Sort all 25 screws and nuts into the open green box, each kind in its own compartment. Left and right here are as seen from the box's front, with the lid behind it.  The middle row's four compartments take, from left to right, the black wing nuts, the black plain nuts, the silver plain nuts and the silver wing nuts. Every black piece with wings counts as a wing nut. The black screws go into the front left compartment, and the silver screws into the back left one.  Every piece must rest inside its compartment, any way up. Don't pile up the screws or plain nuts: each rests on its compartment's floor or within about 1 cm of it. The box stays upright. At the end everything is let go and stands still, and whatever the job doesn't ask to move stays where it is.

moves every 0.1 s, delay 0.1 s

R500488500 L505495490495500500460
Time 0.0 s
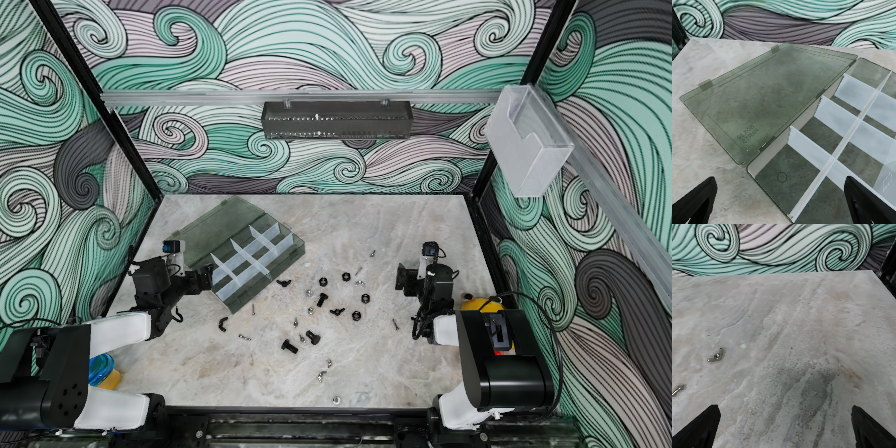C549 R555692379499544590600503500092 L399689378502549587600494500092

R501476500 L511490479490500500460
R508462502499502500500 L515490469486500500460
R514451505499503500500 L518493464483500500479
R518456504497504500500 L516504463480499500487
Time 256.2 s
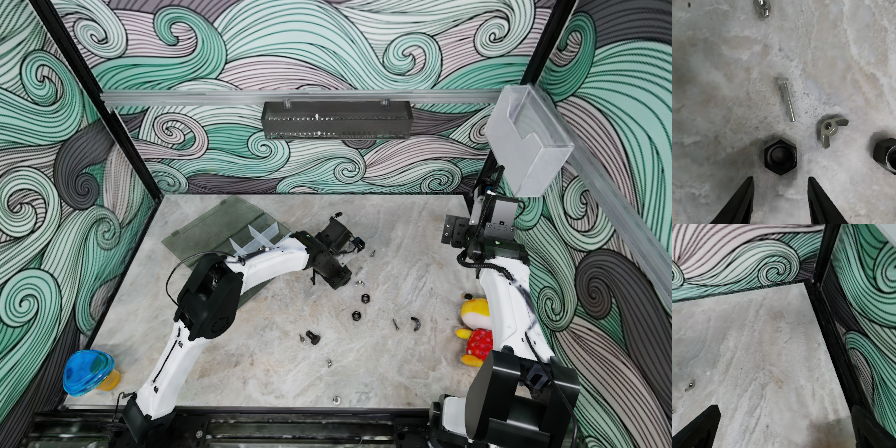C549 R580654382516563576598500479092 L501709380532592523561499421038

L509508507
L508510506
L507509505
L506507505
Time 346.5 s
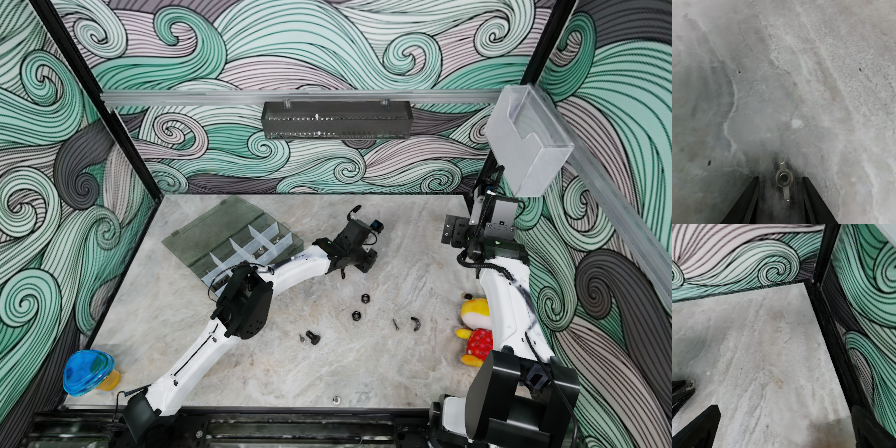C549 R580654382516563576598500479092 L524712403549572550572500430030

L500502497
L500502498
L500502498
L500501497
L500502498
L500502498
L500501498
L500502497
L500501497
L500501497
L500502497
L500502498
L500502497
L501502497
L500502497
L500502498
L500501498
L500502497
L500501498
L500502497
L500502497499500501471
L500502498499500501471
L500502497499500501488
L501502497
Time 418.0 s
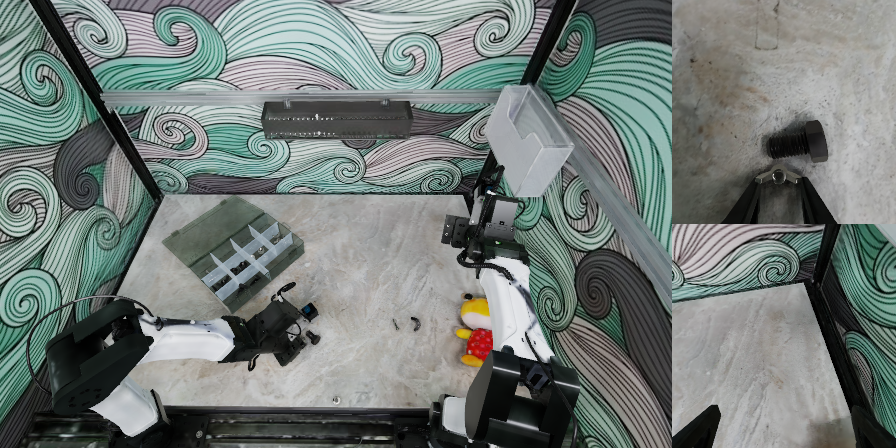C549 R580654382516563576598500479092 L474711334541585532561500421029

L495461515500499501490
L487453528499497502490
L481463535497497505490
L476477532495498507490
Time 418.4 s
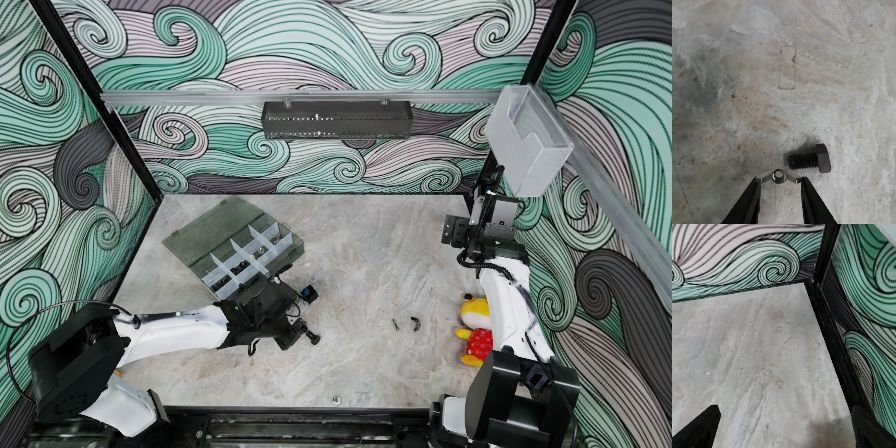C549 R580654382516563576598500479092 L475698343543583535564500423029

L476488524494500508490
L482501509493501508490
L484502511493501507490
L484499516493501507490
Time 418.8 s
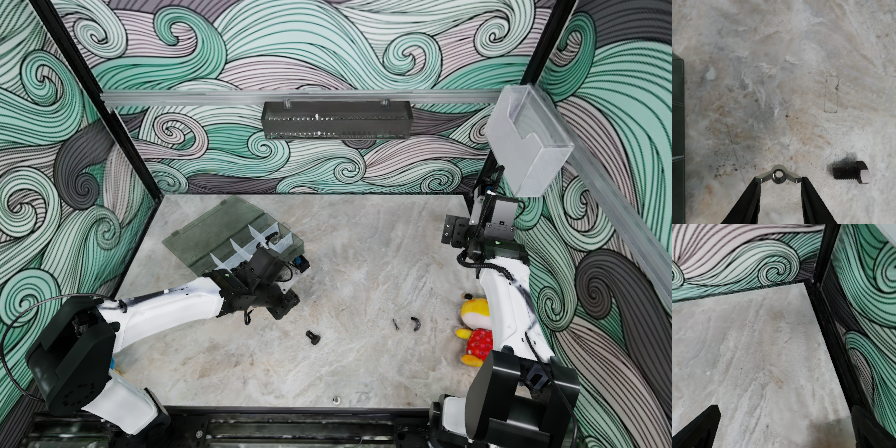C549 R580654382516563576598500479092 L470691355539585537567501426029

L484492525494500506490
L486493519495500504490
L486497516495500504490
L485500517493500505490
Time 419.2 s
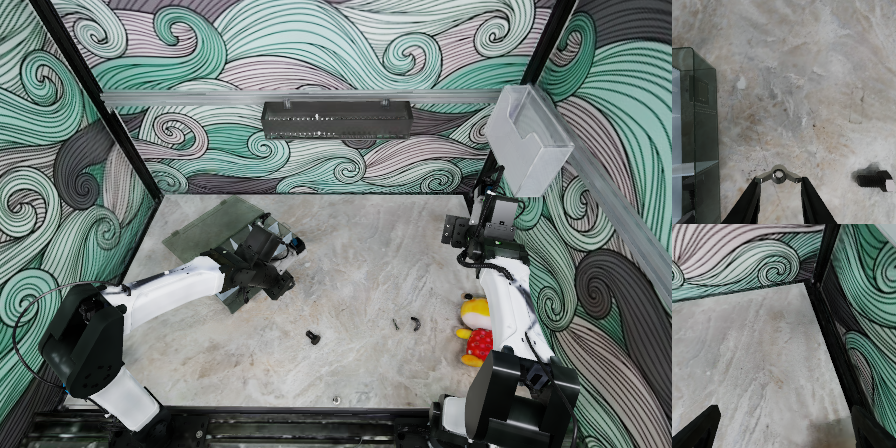C549 R580654382516563576598500479092 L466687365536586536569502428029

L484499526493499506490
L486499519494499505490
L486502518494500504490
L485505518493500505490
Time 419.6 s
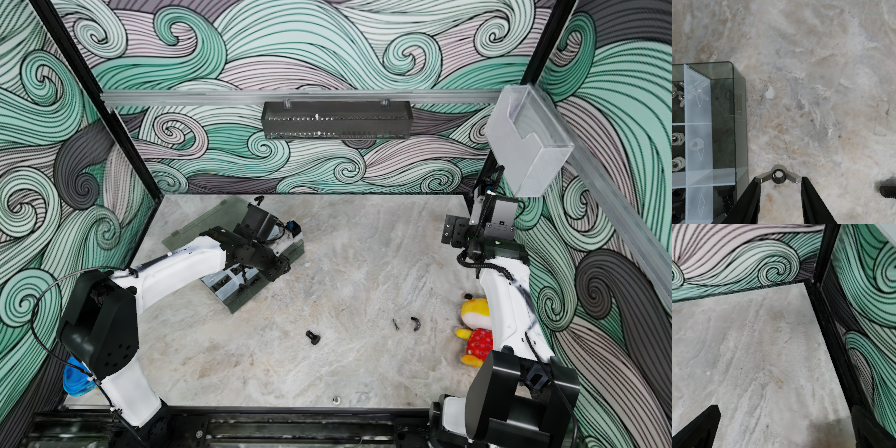C549 R580654382516563576598500479092 L462684376532588536571502430029

L485506527493499505490
L487506518494499504490
L486508517494499504490
L486510518493500504490
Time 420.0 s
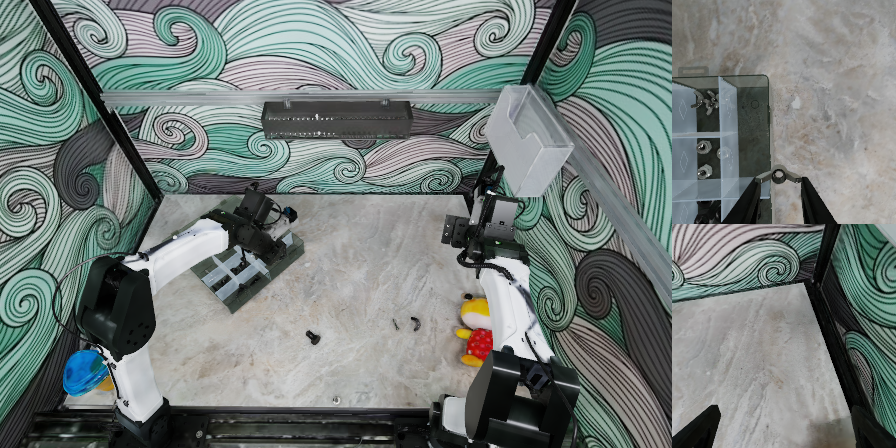C549 R580654382516563576598500479092 L458684386530589535573503432029

L486511529493499504490
L488511519494499503490
L486512517493499504490
L487511516492499504490
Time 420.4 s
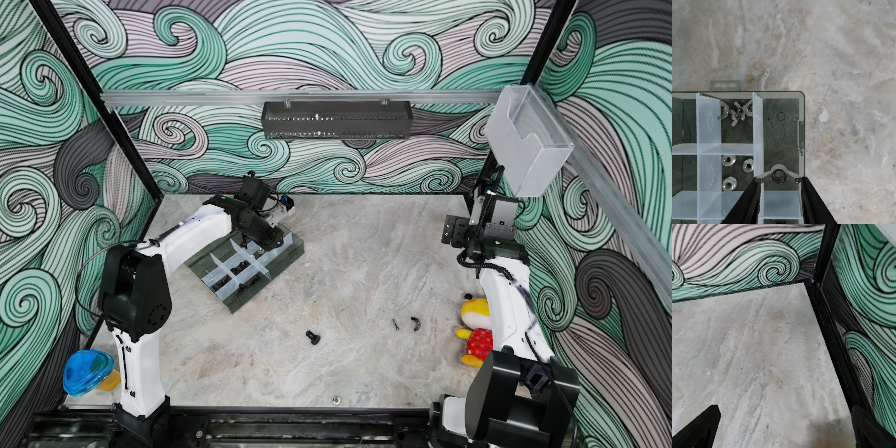C549 R580654382516563576598500479092 L454685397527590534575503434029

L488510523493499503490
L488512517493499503490
L487517508491499504490
L491519503490500504490
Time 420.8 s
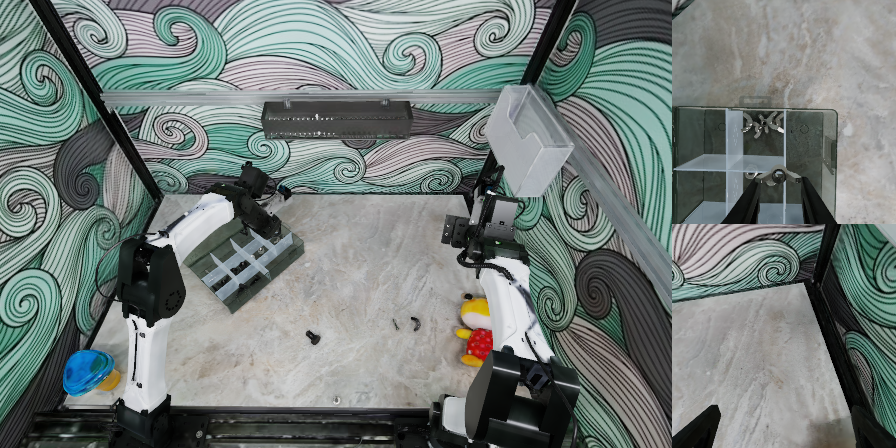C549 R580654382516563576598500479092 L451686407525591534576503436029

L494519502490501504490
L494519499490501504490
L493517497491500504490
L493516495491500503490
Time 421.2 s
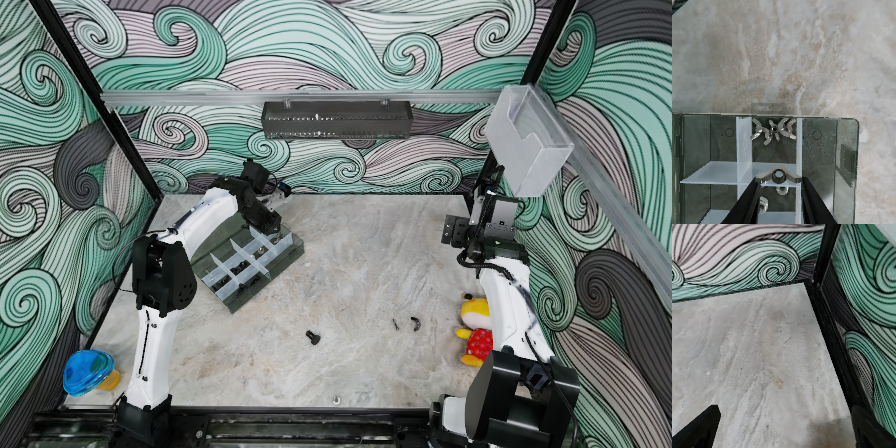C549 R580654382516563576598500479092 L451688411523592531576502435029

L493515496492500503490
L494515497492500503490
L494515496492500503490
L495514494492500503490
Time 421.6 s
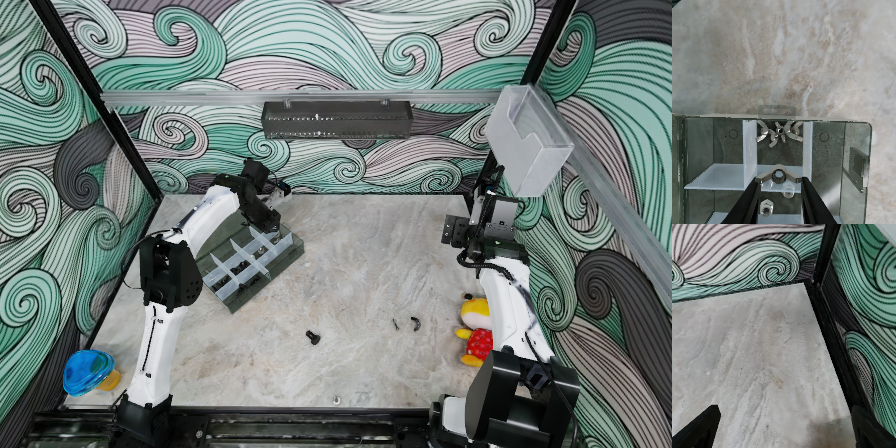C549 R580654382516563576598500479092 L450690414522593529577502436029

L495513491492500503490
L496512489493500503490
L496511489494500502490
L496510490494500502490
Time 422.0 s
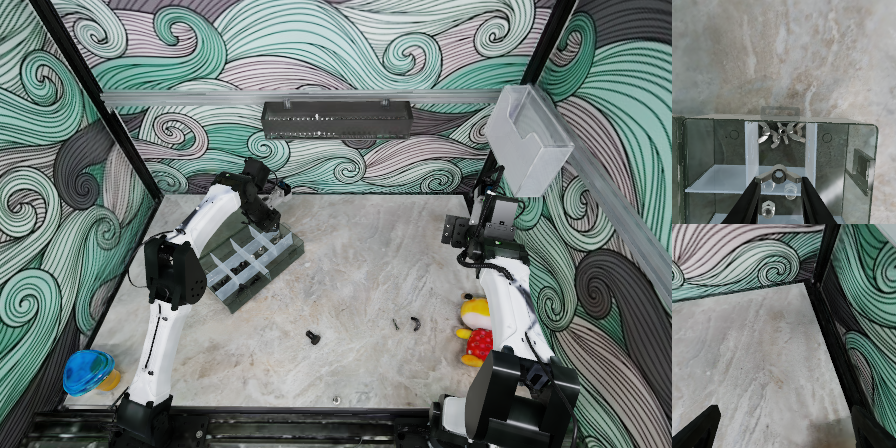C549 R580654382516563576598500479092 L449690414521594527577501436029

L496511490494500502490
L497510490495500502490
L497510491495500502490
L497510491495500502490
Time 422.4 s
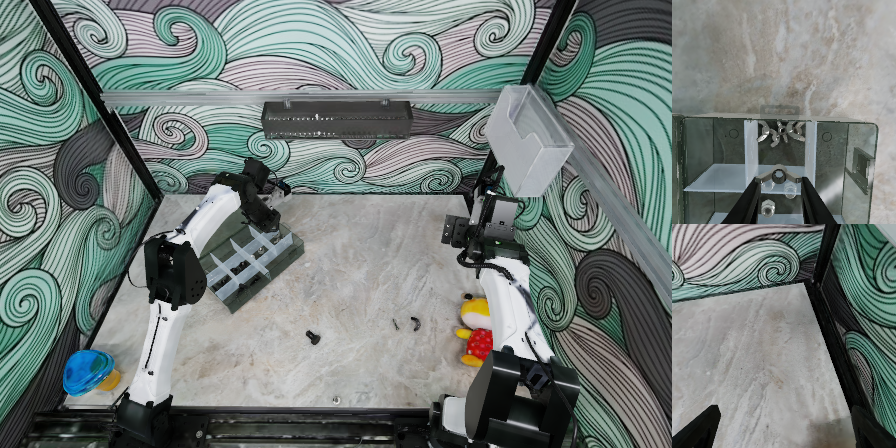C549 R580654382516563576598500479092 L449691414521594527577501436029

L497510491495500502490
L497510491495500502490
L497510491495500502490
L497510492495500502490
L497509493496500502490
L498508495497500501490
L499507496
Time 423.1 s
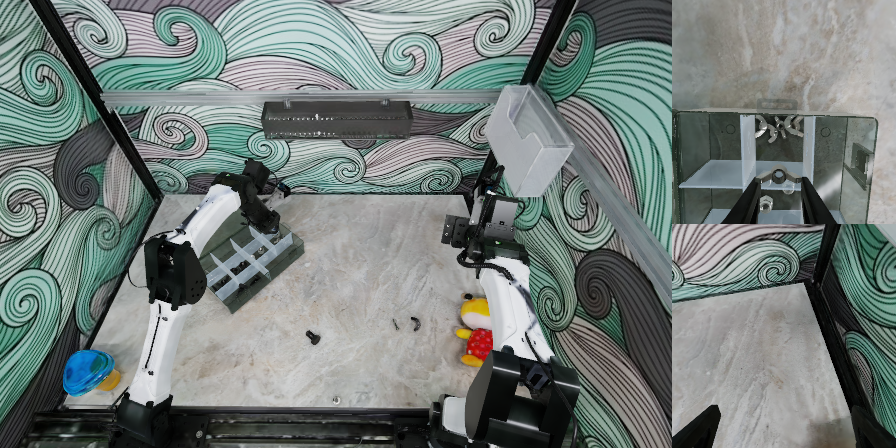C549 R580654382516563576598500479092 L449691412520595524577500436029

L499506497
L499503499
L499502499
L499502499
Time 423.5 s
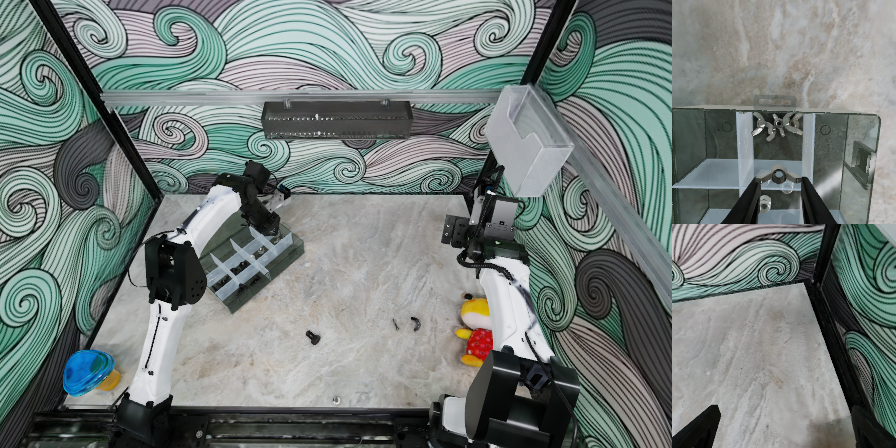C549 R580654382516563576598500479092 L449693412520595523577499436029

L499502499
L499502500
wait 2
L500508500
L500514500
L500517501
L500512503
L502506507503500499490
L501506506503500499490
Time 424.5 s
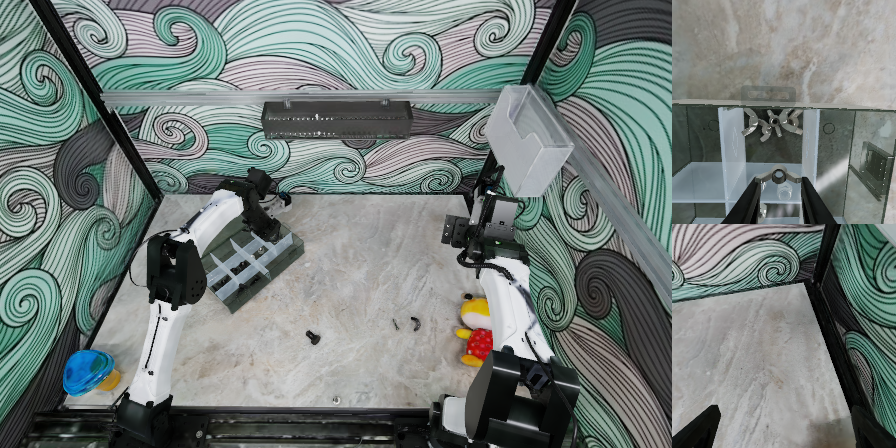C549 R580654382516563576598500479092 L448699410519596520577498436029

L501505506
L501508504
L501506504
L501504504
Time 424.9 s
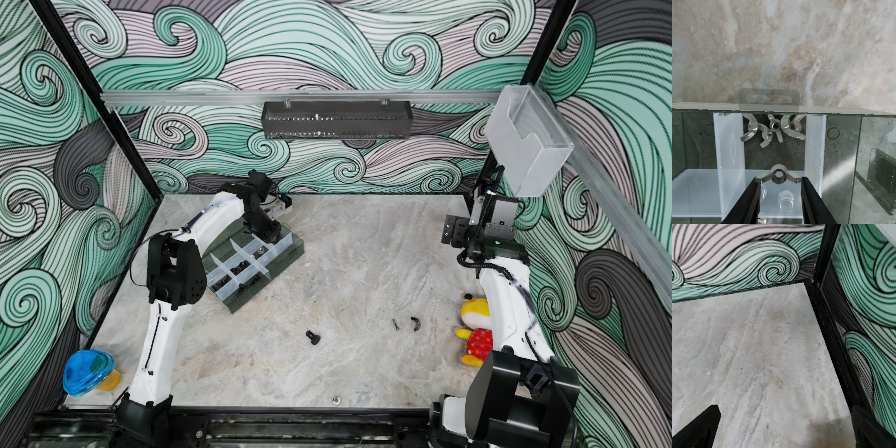C549 R580654382516563576598500479092 L448701411519596521577498436029

L501501504
L501498504
L501498503
L501498503
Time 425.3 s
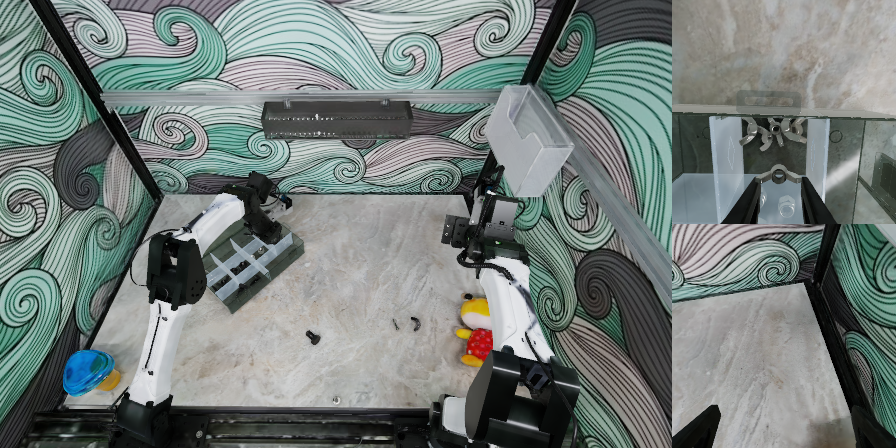C549 R580654382516563576598500479092 L448702411519596521577498436029

L500498502
L500498502
L500498502
L500498503
L500498503
L501498503
L501498502
L501498503
L501498502
L501498503
L501498502
L501498502
L501498502
L501498502
L501498502
L501498502
L501497502
L500497501
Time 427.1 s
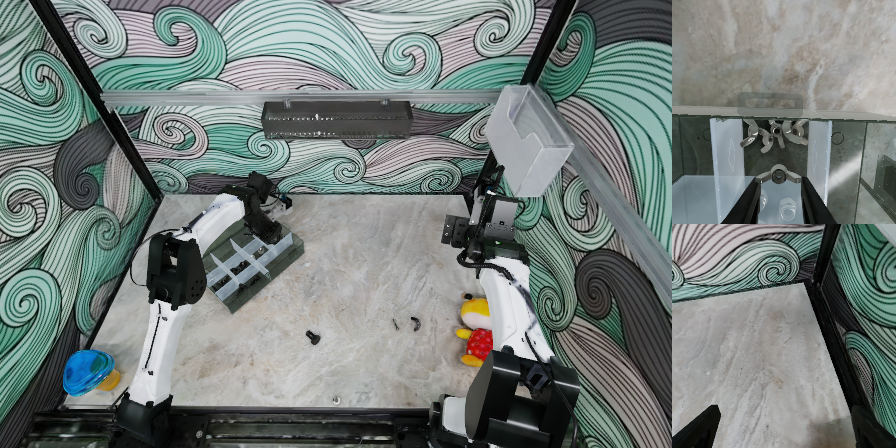C549 R580654382516563576598500479092 L448702411520596522577499436029

L500497501
L500497501
L500497501501500500514
L500497501501500500508
L500497501501500500506
L500497501
